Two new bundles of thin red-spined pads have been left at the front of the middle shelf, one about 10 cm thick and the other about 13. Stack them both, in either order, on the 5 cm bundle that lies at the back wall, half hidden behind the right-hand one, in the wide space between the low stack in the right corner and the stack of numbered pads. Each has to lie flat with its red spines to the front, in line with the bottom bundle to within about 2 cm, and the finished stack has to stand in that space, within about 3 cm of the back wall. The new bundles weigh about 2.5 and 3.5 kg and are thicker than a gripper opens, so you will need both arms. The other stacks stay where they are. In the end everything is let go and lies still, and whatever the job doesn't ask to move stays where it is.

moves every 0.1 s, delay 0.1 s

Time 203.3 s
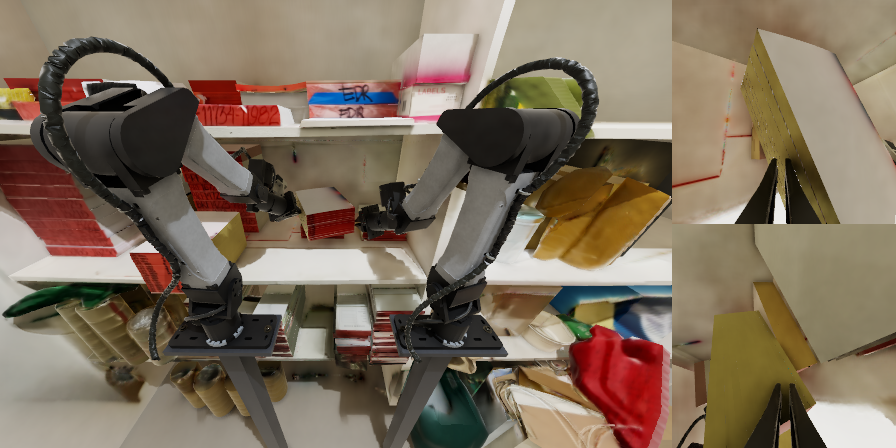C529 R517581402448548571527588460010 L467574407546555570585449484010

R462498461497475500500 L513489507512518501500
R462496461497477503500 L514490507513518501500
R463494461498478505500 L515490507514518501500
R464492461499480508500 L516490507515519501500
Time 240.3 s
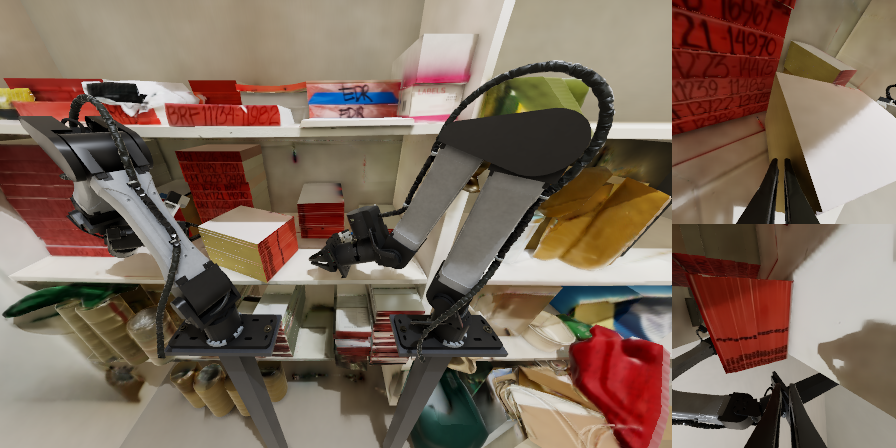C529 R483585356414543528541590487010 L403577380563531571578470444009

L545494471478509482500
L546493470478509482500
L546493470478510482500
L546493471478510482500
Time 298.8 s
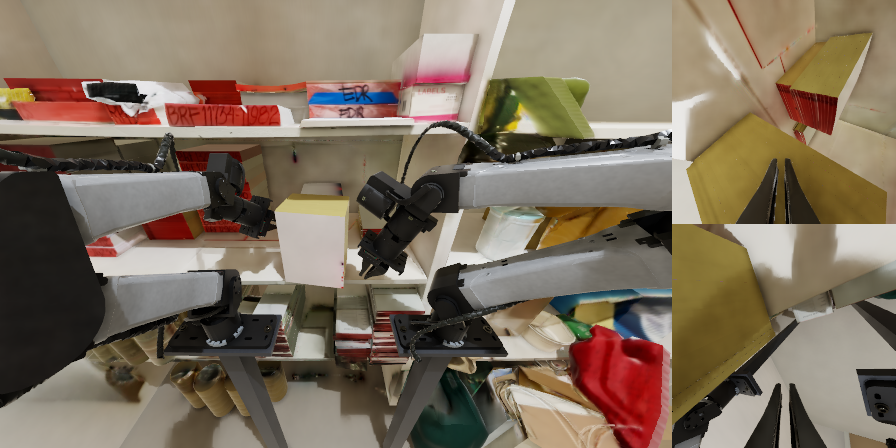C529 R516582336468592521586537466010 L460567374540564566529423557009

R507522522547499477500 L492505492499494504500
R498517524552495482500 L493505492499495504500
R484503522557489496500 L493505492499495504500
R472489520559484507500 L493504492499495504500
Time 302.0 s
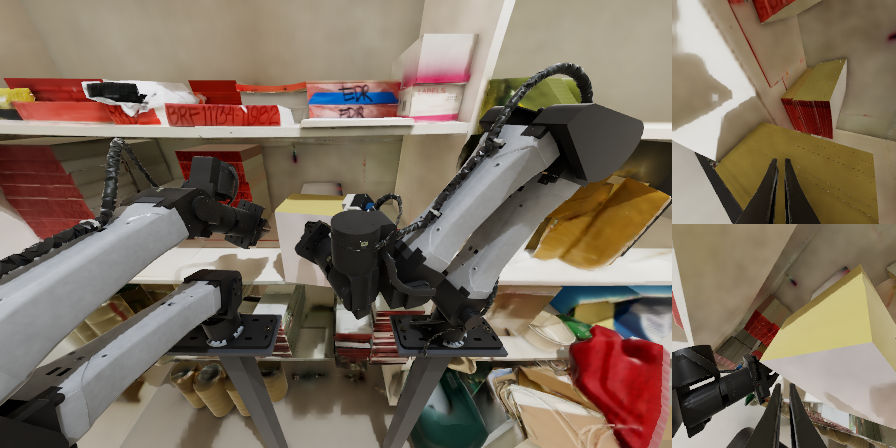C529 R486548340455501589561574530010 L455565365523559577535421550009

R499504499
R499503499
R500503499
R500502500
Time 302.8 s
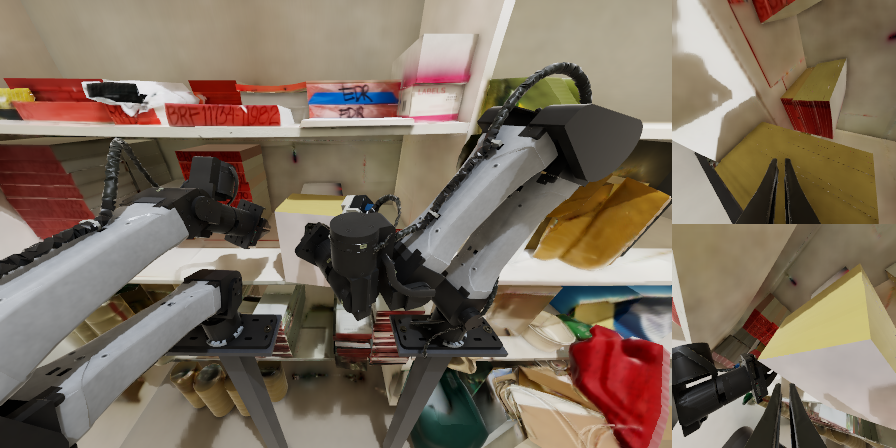C529 R486549340455501589562573530010 L455565365523559577535421550009

hold
R494500507499499502500
R488500514498499505500
R489500517498498505500
R490498515498497505500
R499493513498501506500
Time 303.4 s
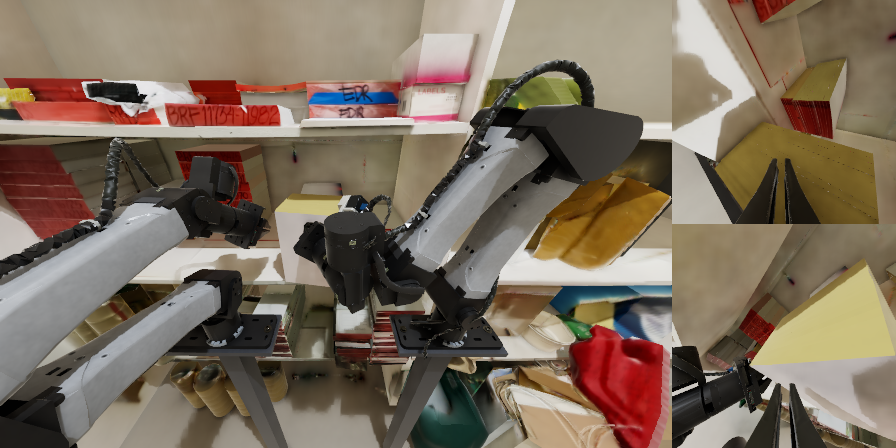C529 R484551345455502589562573530010 L455565365523559577535421550009

R508492515499506506500
R515491517499511507500
R520489521499515507500
R522488524499517508500
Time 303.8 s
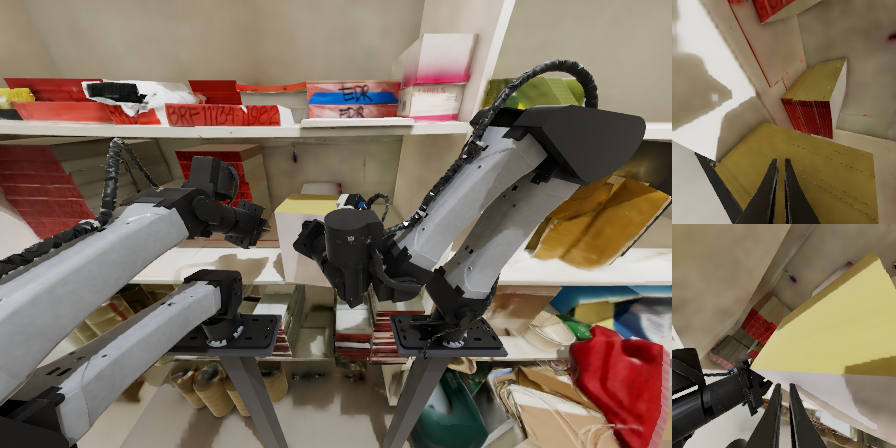C529 R484550346454501589560574530010 L455565365523559577535421550009

R523486527499518508500
R522485530499519508500
R521485532499520507500
R520485534499520507500
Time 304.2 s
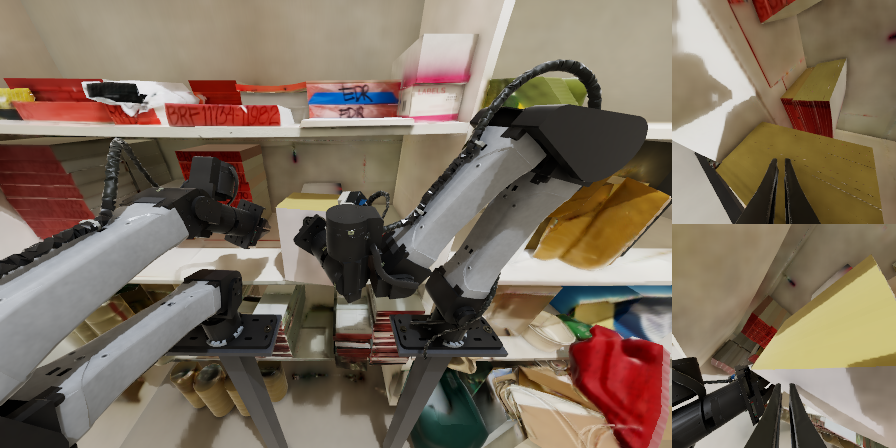C529 R484548349457500590558576528010 L455565365523559577535421550009

R518485534499520506500
R517487535499519506500
R515488535499518505500
R513489535499517504500
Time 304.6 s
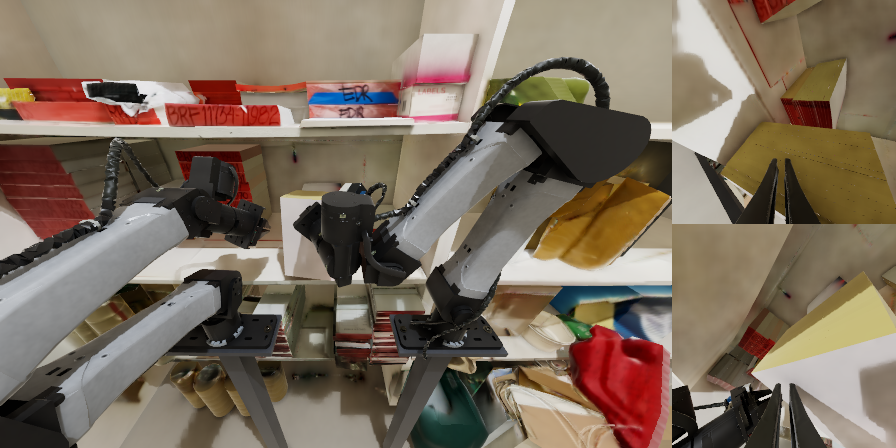C529 R485545356466498594558579522010 L455565365523559577535421550009

R511490534499516504500
R510492532500514503500
R508493530500512503500
R506494528500510502500
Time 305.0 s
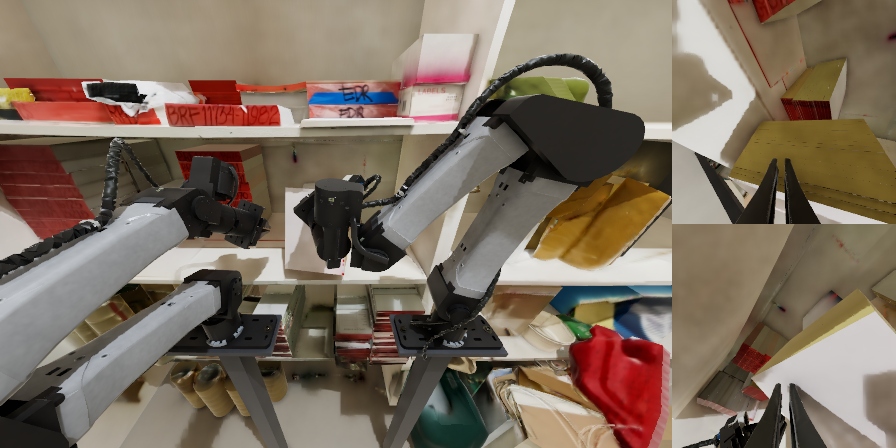C529 R486542365476497597557581517010 L455565365523559577535421550009

R505495526500509501500
R504495524500508501500
R502495522500507501500
R502496520500506501500
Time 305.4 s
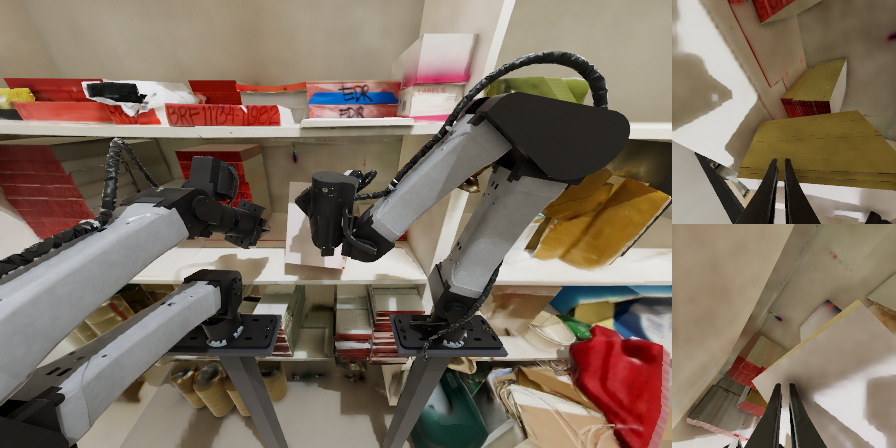C529 R487541373483497599557581513010 L455565365523559577535421550009

R501496518500505501500
R502498516500504501500
R502498516499505500500
R505503516499506498500
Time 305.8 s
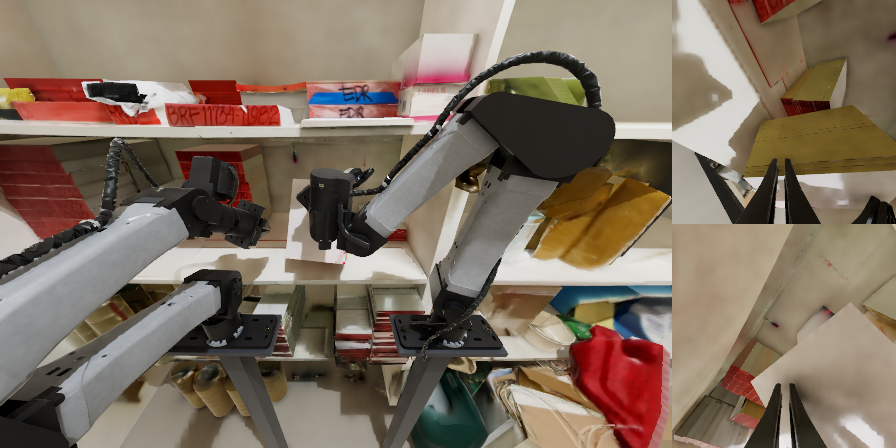C529 R488541376486496599557581511010 L455565365523559577535421550009

R509509518498508495500
R513516520496509492500
R516521523495511489500
R516525525495511487500
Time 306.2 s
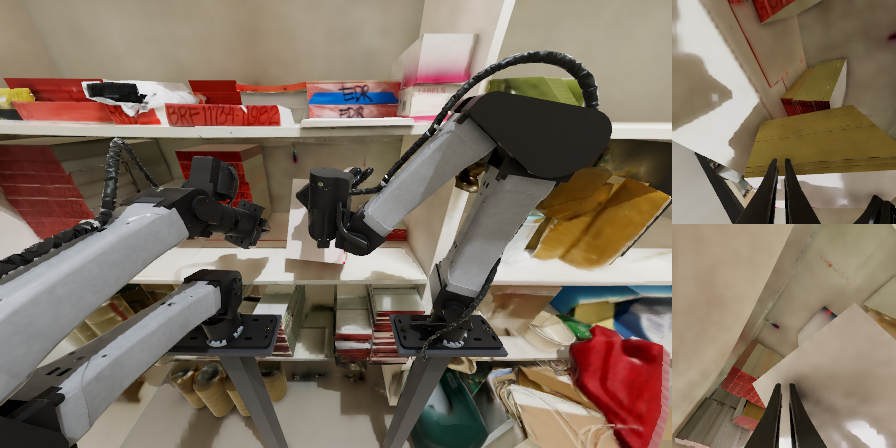C529 R489540377489496599556582510010 L455565365523559577535421550009

R515528526494511485500
R511531524494509484500
R504533520493505482500
R500534515493502482500
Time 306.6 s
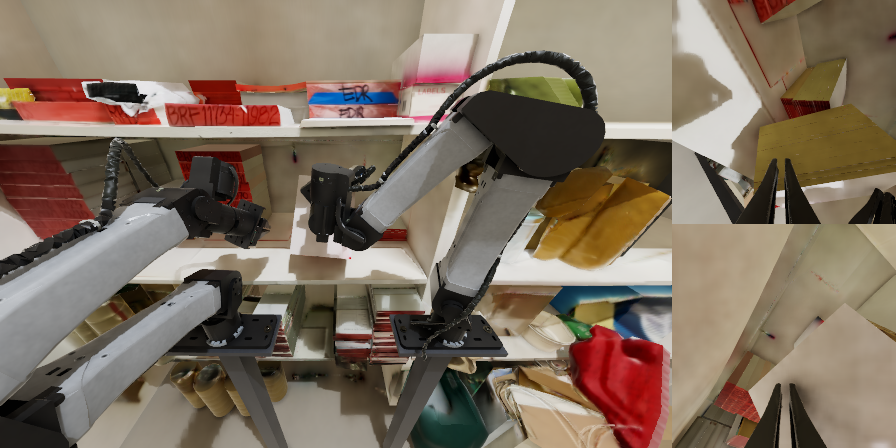C529 R493539381498495600555584505010 L455565365523559577535421550009

R497535512492500481500
R493528509494498485500
R489520507496496489500
R485511503498494493500
R482501499499492497500
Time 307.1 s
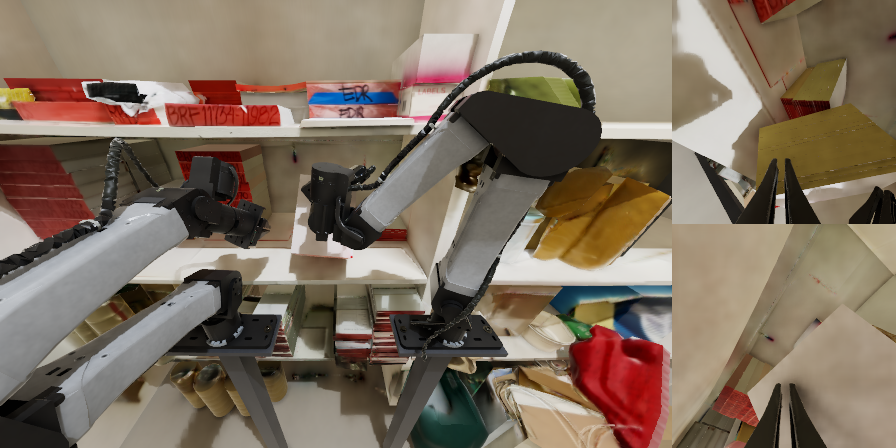C529 R493539381498495600554584505010 L455565365523559577535421550009

R482495493499492497500
R484491487499493496500
R492490491499498498500
R499490496
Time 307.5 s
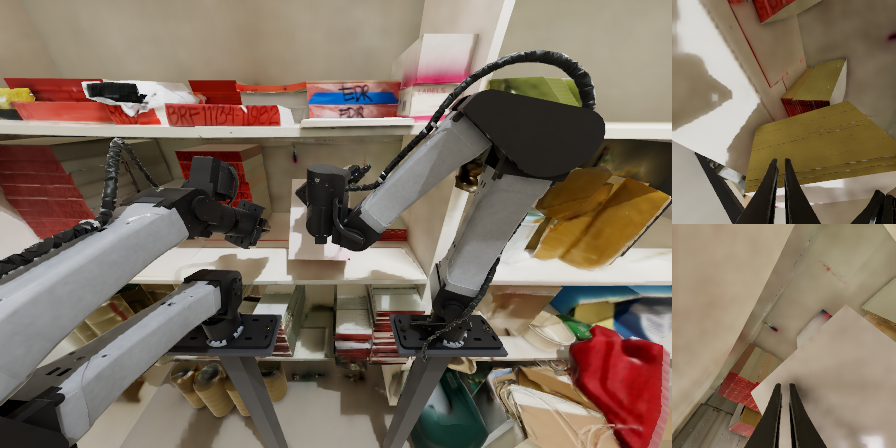C529 R488539378490497599558581508010 L455565365523559577535421550009

R499490498
R499490499
R499489499
R500490499
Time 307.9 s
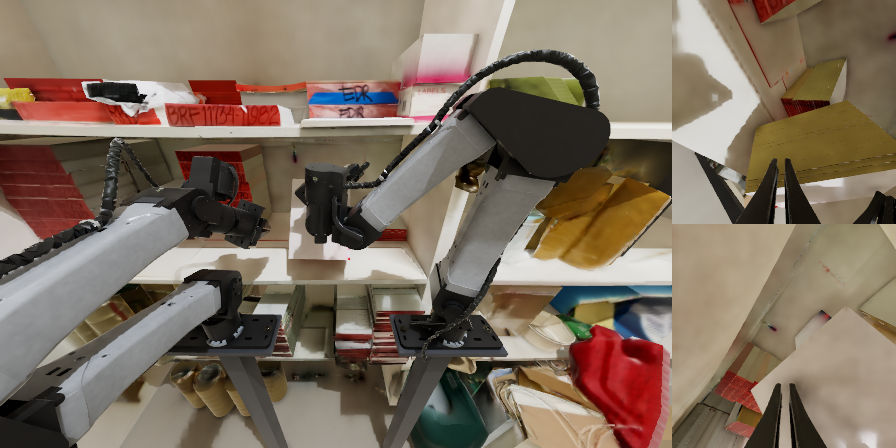C529 R488538378491497600558581508010 L455565365523559577535421550009

R501494499
R501498499
hold
hold
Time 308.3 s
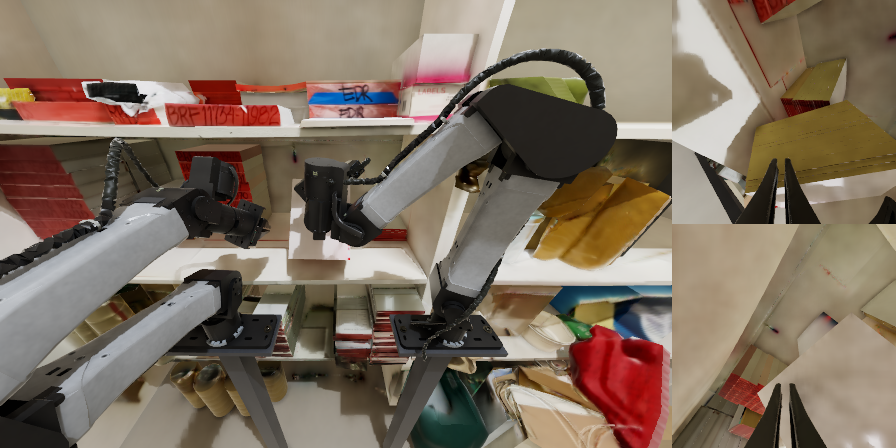C529 R488537378491497600558581507010 L455565365523559577535421550009

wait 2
R499504494500498500500 L502505498498501503500
R498508488500497499500 L503510496496503506500
R498519478499494496500 L505519492493505513500
R501529472499493493500 L503527488491506518500
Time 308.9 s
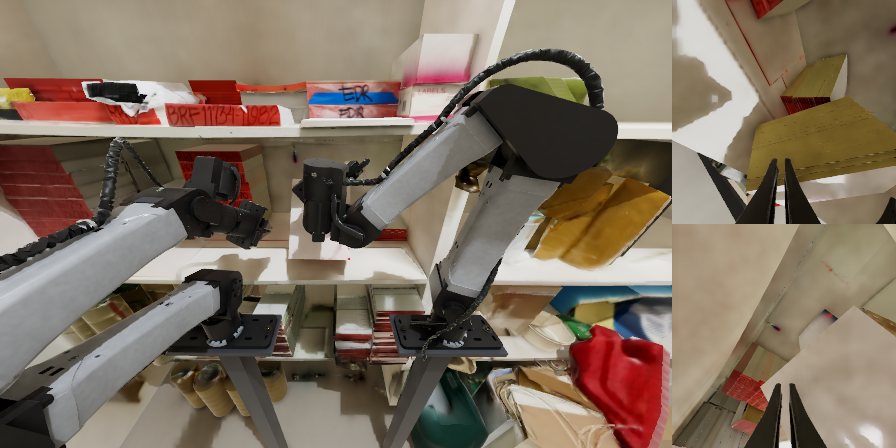C529 R486539373486498599559580510010 L458566364525561575543424548009

R504539467498492489500 L502536484489508525500
R505543466499491487500 L498541481489509529500
R506545466499490485500 L495541479491511533500
R507547467500489484500 L493539478494513535500
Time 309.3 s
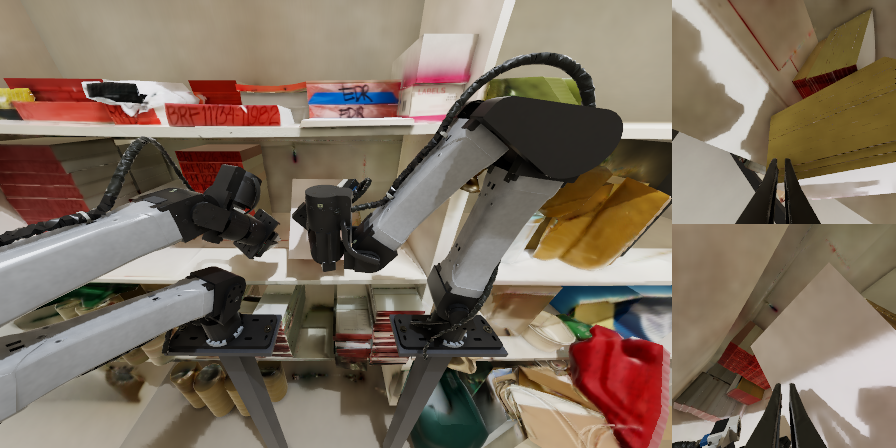C529 R486550362475501597566573516010 L462575359522571567564438545009

R507549469500488482500 L493534478498517536500
R508550470501487481500 L493530479501519535500
R510549472501486480500 L496524484505521532500
R510547473501485480500 L500520488509522529500
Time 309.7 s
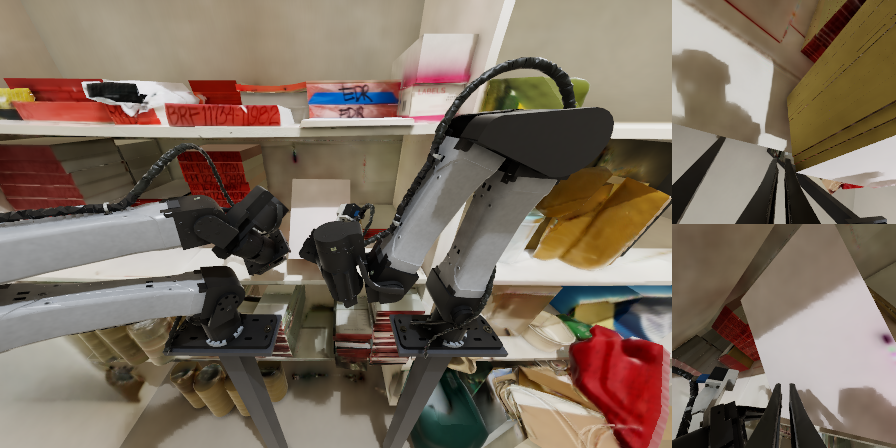C529 R488565352462507592576559526010 L467584352518577562589461523009

R511545477502485480500 L507514494513521523500
R512545481502486479500 L514509499516521517500
R516543491502490478500 L521505505518517510500
R519538499502494480500 L526503508519516506500
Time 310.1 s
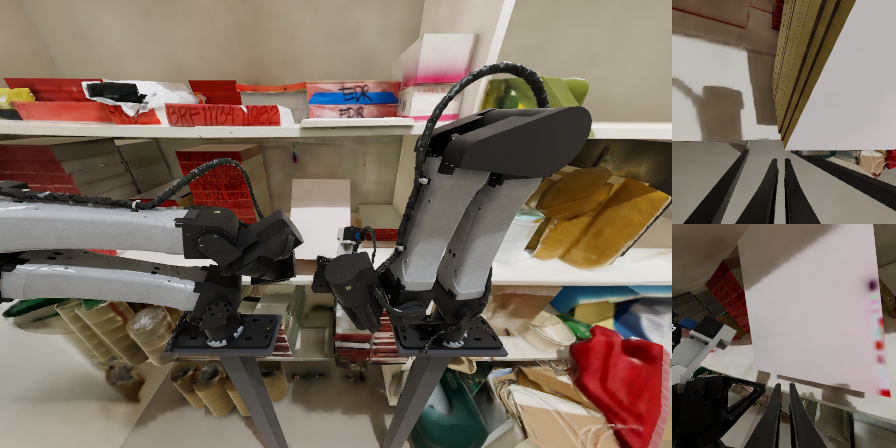C529 R491578345452515586583541538010 L472589348522573565597476494009

R521532509502500482500 L524502511518511503500
R523529517501504484500 L522500514518507500500
R522520521500506489500 L515498518517501497500
R522515522500507492500 L510498519516498496500
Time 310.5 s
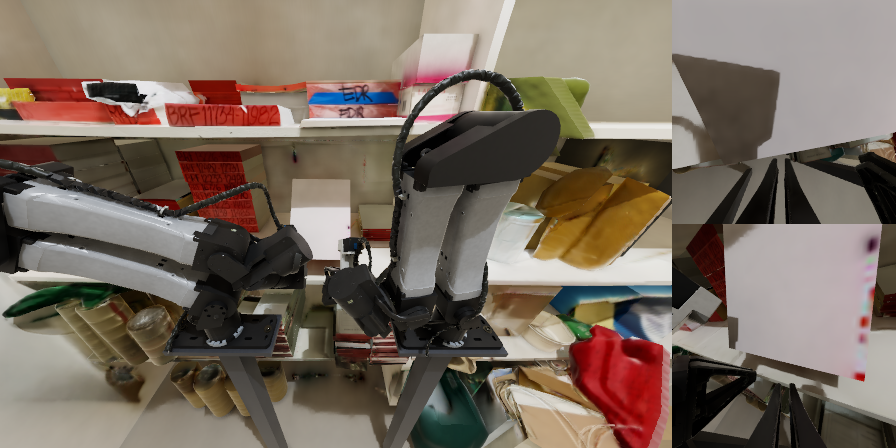C529 R496586348457522588589527537010 L479592350529564572596480480009

R518511518499506494500 L504496519514495495500
R515508515499505496500 L500495518512493494500
R512506510499502497500 L497494514509494496500
R509506505 L496495509506495498500
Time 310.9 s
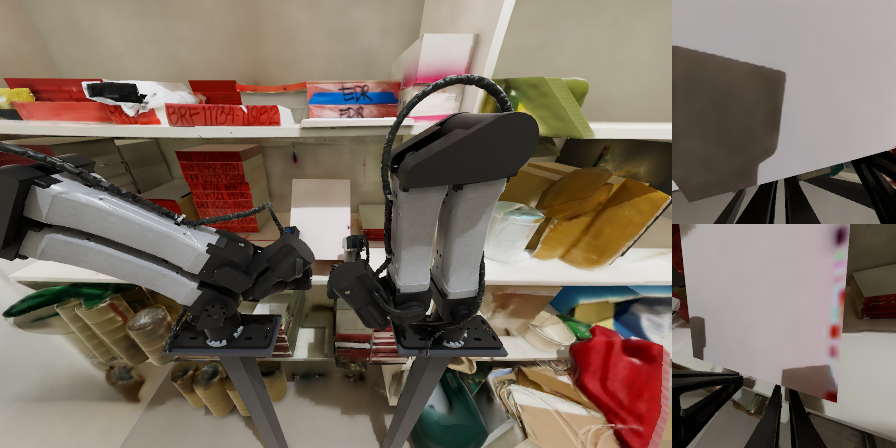C529 R499588353463523590592525531010 L481592354530554578595476480009

R508505502 L496497506504496500500
R507505502 L494499504503497501500
R508505502 L493501503502497502500
R508505502 L492502503502497503500
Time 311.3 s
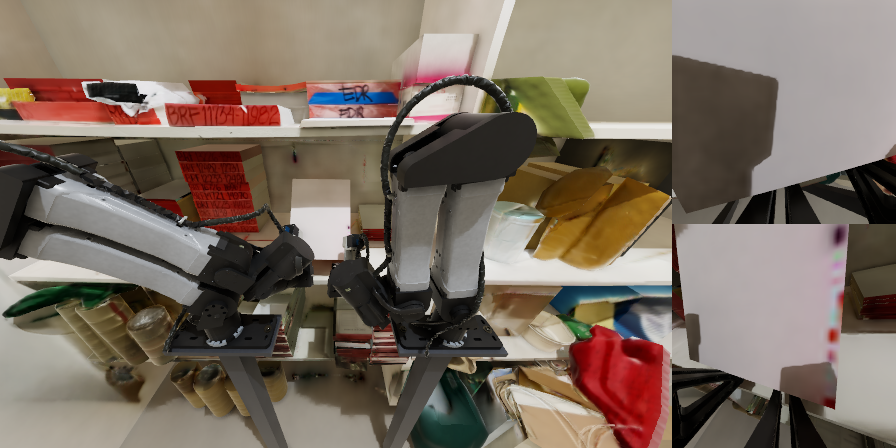C529 R500588353462524590591525532010 L482591355531552580595474480009

R507504502 L493502502501498503500
R504502501 L495502502501498503500
L496503501
L497503500
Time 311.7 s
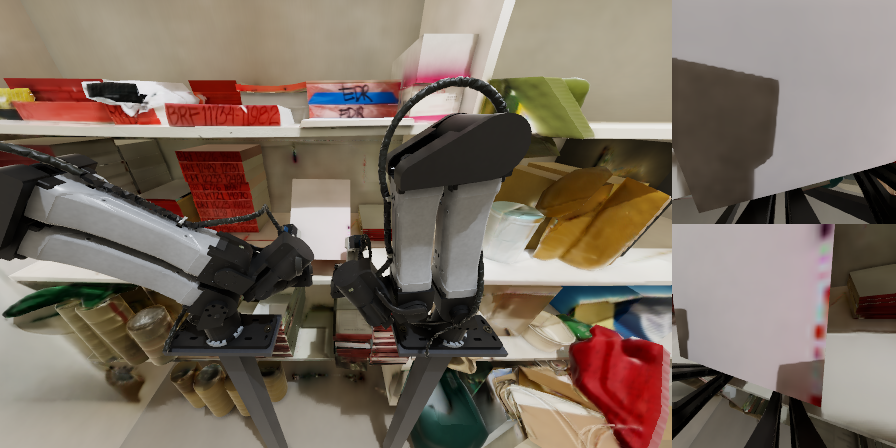C529 R501589354463525590592523532010 L480591356528551581596477482009

hold
hold
hold
R499498503 L497494503506500504500
R499495506 L493489506512499508500
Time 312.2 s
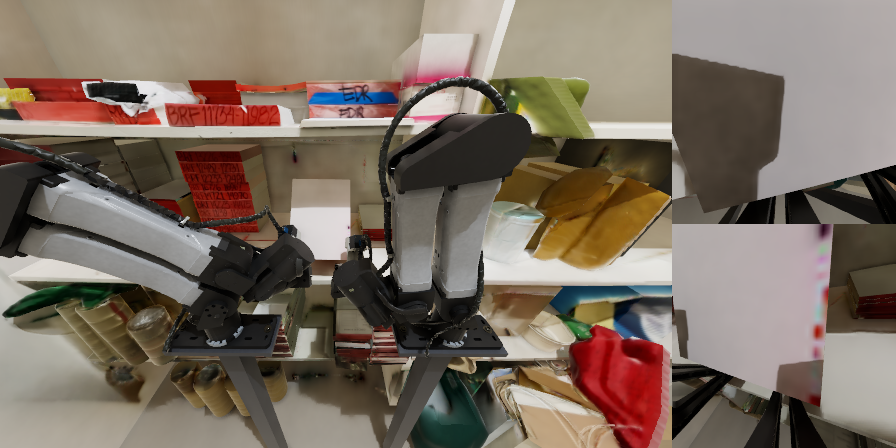C529 R501589354463525590592523532010 L480591356527551582596478482009

R498493508501499500500 L490484507517498511500
R496490508 L489480509519497512500
R497482508502500506500 L493469512520494504500
R497472510504504512500 L497460516520490496500
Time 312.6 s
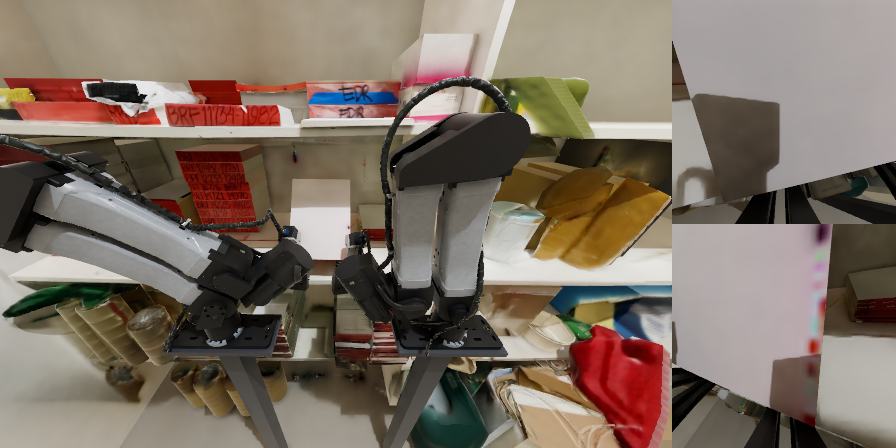C529 R502589356463526589592520532010 L477590356523545586597493478009

R499461512506509519500 L498450518520486490500
R500452515509514525500 L497443520522483486500
R501446515510516527500 L495437520523481485500
R502442514511518529500 L492434520524480486500
